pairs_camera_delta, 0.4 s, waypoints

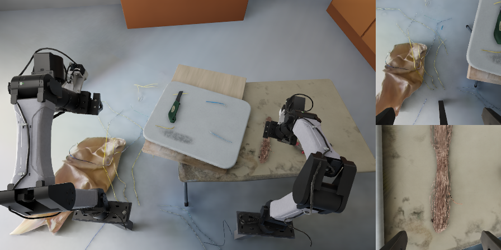R 366 49 918, 5 26 97, 96 26 -12, 78. L -337 -64 728, 5 7 100, 100 7 -6, 92. Camera 907, 2 -52 -85

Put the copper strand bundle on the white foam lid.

R: position x=+14 y=+12 z=+127 rotation rx=+2.1 ry=+2.1 rz=+0.4 grip=-1
